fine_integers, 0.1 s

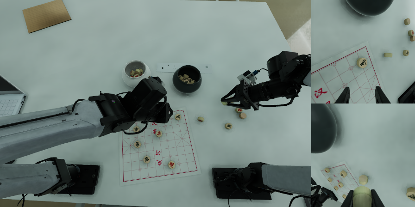R 276 -272 93, 9 55 -83, -38 -75 -54, 25. L 222 -36 99, 27 -56 -78, -22 -83 52, 36. Camera 58 -3 561, 40 1 -92, 2 -100 -1
27551,-27161,9305,-24892,5315,368,2456,22198,-3619,9910,25143,-1788,4332,3622

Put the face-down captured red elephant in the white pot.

27524,-25907,10286,-24225,4879,352,1358,19632,-4170,8985,24185,-98,4063,3568
